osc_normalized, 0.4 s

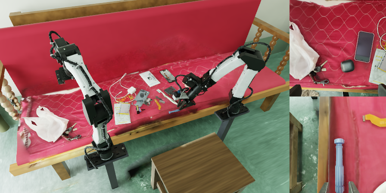R 139 -101 35, 3 61 -79, 100 -5 0, 24. L 276 449 320, 49 2 -87, 2 -100 -2, 94. Camera -549 413 925, 67 -27 -69, -38 -93 0

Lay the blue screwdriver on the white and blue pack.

[0.000, 0.000, -0.055, 0.004, -0.002, 0.000, 0.49, 0.000, 0.000, 0.000, 0.000, 0.000, 0.000, -1.00]
